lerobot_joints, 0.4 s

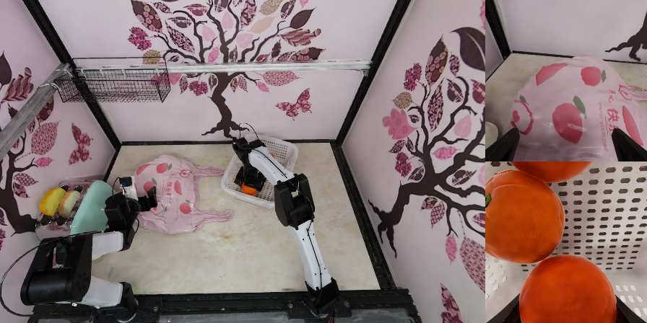R joints 25 138 123 -75 0 48, 423 -100 71, 0 1 -100, -39 -92 -1, 71. L joints 4 85 21 45 5 -3, 387 324 128, 95 0 -32, 2 -100 6, 94. Camera -120 -63 913, 63 -1 -77, -2 -100 -1
{"right_j1.pos": 24.9, "right_j2.pos": 137.7, "right_j3.pos": 123.4, "right_j4.pos": -75.4, "right_j5.pos": -0.1, "right_j6.pos": 48.3, "right_grip.pos": 76, "left_j1.pos": 4.5, "left_j2.pos": 85.1, "left_j3.pos": 21.2, "left_j4.pos": 45.5, "left_j5.pos": 4.7, "left_j6.pos": -2.8, "left_grip.pos": 100}

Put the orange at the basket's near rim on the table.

{"right_j1.pos": 27.7, "right_j2.pos": 117.1, "right_j3.pos": 113.2, "right_j4.pos": -84.3, "right_j5.pos": 0.5, "right_j6.pos": 30.2, "right_grip.pos": 33, "left_j1.pos": 4.5, "left_j2.pos": 85.1, "left_j3.pos": 21.2, "left_j4.pos": 45.5, "left_j5.pos": 4.7, "left_j6.pos": -2.8, "left_grip.pos": 100}
